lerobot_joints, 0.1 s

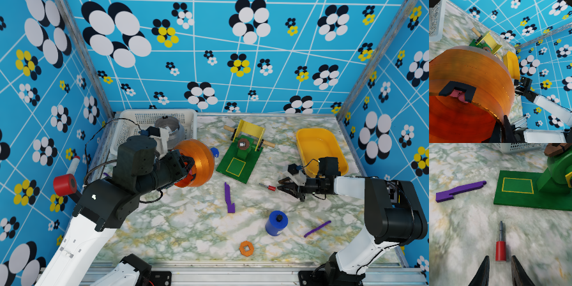R joints -5 98 42 -9 -56 -61, 325 -191 53, 30 81 -50, 94 -35 -1, 26. L joints -28 53 74 -49 13 -52, 229 138 352, 65 -60 -47, -5 -65 76, 4. Camera -126 86 876, 62 -2 -78, -1 -100 2
{"right_j1.pos": -4.6, "right_j2.pos": 98.4, "right_j3.pos": 42.1, "right_j4.pos": -8.9, "right_j5.pos": -56.3, "right_j6.pos": -60.8, "right_grip.pos": 28, "left_j1.pos": -28.5, "left_j2.pos": 52.8, "left_j3.pos": 73.9, "left_j4.pos": -49.2, "left_j5.pos": 12.7, "left_j6.pos": -52.3, "left_grip.pos": 5}

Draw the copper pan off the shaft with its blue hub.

{"right_j1.pos": -1.9, "right_j2.pos": 97.2, "right_j3.pos": 47.5, "right_j4.pos": -18.1, "right_j5.pos": -58.1, "right_j6.pos": -65.4, "right_grip.pos": 29, "left_j1.pos": -18.8, "left_j2.pos": 42.8, "left_j3.pos": 69.5, "left_j4.pos": -41.7, "left_j5.pos": 27.8, "left_j6.pos": -40.2, "left_grip.pos": 0}
